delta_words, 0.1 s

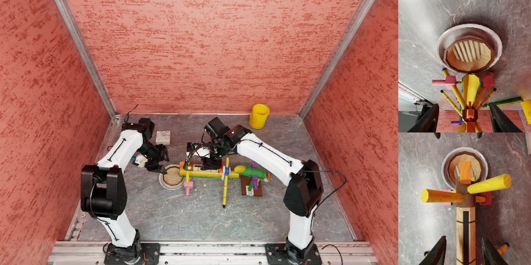R 25 721 420, -47 88 4, 8 0 100, 40. L -137 750 425, 45 89 -5, 8 2 100, 61. Camera 883, 1 77 63, 100 -1 0

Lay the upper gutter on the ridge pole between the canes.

R right 2 up 1 away 2 tipaway 0 open 1 L right 0 tipaway 0 open 1
